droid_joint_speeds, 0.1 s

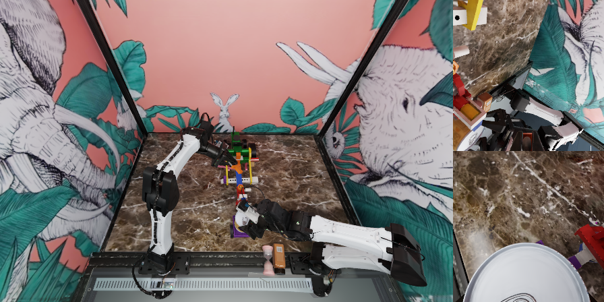R joints 64 65 36 -18 1 2, 140 -19 116, 30 62 -72, 88 -47 -4, 74. L joints -19 116 109 -71 63 -37, 346 23 233, -21 -87 -44, 30 -49 82, 6. Camera -118 71 880, 63 -2 -77, 0 -100 2

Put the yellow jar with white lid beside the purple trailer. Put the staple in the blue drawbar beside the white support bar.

[0.00, 0.00, 0.01, 0.00, -0.02, 0.00, 0.64, 0.00, 0.00, 0.00, 0.00, 0.00, 0.00, 1.00]
